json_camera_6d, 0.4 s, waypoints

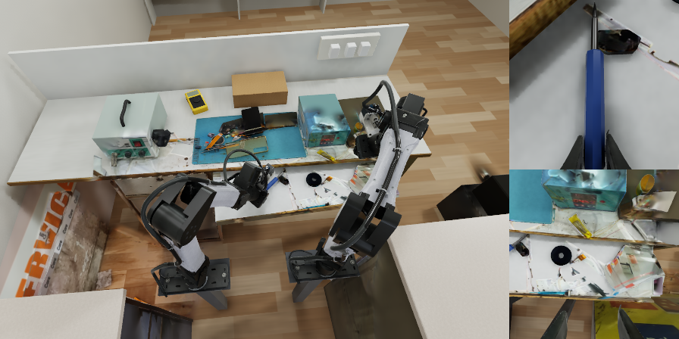R 330 -59 809, -4 10 99, 99 -15 6, 41. L 27 86 1004, 41 7 91, 74 56 -38, 18. Camera 910, -2 -55 -84
{"right": {"position": [0.330, -0.059, 0.809], "rotation": [-0.158, -0.983, 0.091, 0.987, -0.153, 0.058], "gripper": 0.041}, "left": {"position": [0.027, 0.086, 1.004], "rotation": [0.531, -0.828, -0.179, 0.739, 0.556, -0.381], "gripper": 0.018}}

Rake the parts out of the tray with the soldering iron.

{"right": {"position": [0.314, -0.041, 0.859], "rotation": [-0.378, -0.920, 0.100, 0.916, -0.355, 0.188], "gripper": 0.042}, "left": {"position": [0.042, 0.102, 0.997], "rotation": [0.567, -0.799, -0.198, 0.695, 0.594, -0.406], "gripper": 0.000}}
